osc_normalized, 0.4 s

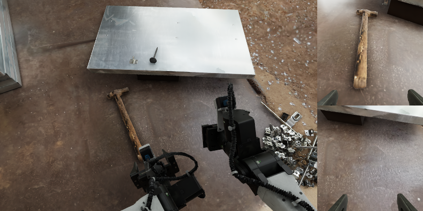R 327 -151 156, 68 10 -72, 14 -99 0, 70. L 251 51 70, 80 26 -54, 37 -92 10, 93. Camera 76 31 813, 44 -2 -90, -3 -100 0

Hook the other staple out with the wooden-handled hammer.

[0.000, 0.000, 0.000, 0.000, 0.000, 0.000, -0.51, 0.000, 0.000, 0.001, 0.000, 0.002, 0.000, -1.00]
